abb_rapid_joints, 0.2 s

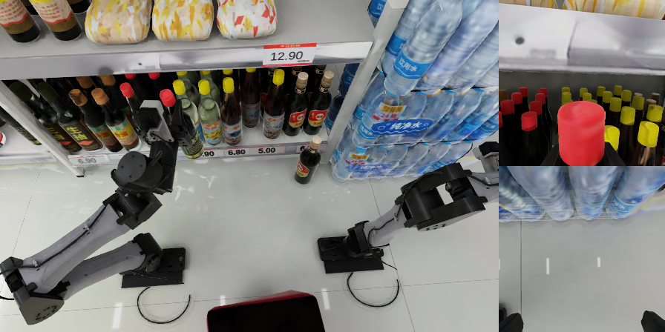R joints -85 92 93 -88 -27 -84, 102 -591 88, 46 1 -89, -1 -100 -2, 92. L joints -51 45 45 19 -41 8, 261 168 297, 96 -14 24, -16 -99 5, 30. Camera -168 22 787, 47 -3 -88, -7 -100 0
T_ROB_R: MoveAbsJ [-85.3,92.4,92.6,-87.5,-26.7,-83.8], vmax, fine, tool0;
T_ROB_R: g_MoveTo 92.0;
T_ROB_L: MoveAbsJ [-51.2,45.3,44.8,18.9,-41.4,8.5], vmax, fine, tool0;
T_ROB_L: g_MoveTo 30.0;

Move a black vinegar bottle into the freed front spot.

T_ROB_L: MoveAbsJ [-43.6,40.8,42.1,10.9,-30.3,6.1], vmax, fine, tool0;
T_ROB_L: g_MoveTo 0.0;
